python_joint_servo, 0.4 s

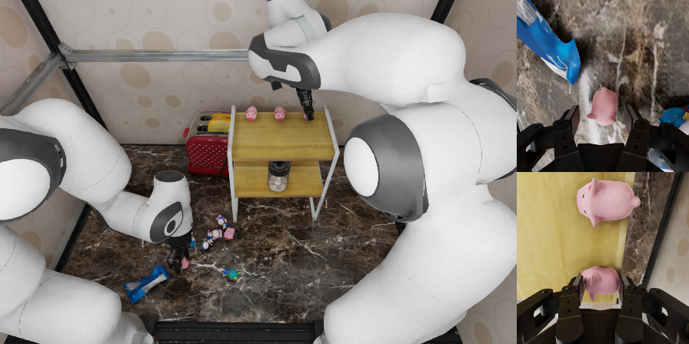R joints 19 4 -2 -104 -17 102 -118, 555 -207 356, -1 -31 -95, 100 7 -3, 38. L joints -12 1 -18 -169 -11 154 -146, 217 174 28, -27 5 -96, 95 -14 -28, 52. Camera -137 -69 892, 64 1 -77, 2 -100 0
right.servo_j([0.338, 0.078, -0.038, -1.816, -0.301, 1.785, -2.051])
right.gripper.move(0.038)
left.servo_j([-0.210, 0.019, -0.310, -2.946, -0.197, 2.695, -2.540])
left.gripper.move(0.052)

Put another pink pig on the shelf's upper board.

right.servo_j([0.338, 0.078, -0.037, -1.815, -0.304, 1.785, -2.048])
right.gripper.move(0.071)
left.servo_j([-0.211, 0.015, -0.311, -2.948, -0.179, 2.697, -2.560])
left.gripper.move(0.012)
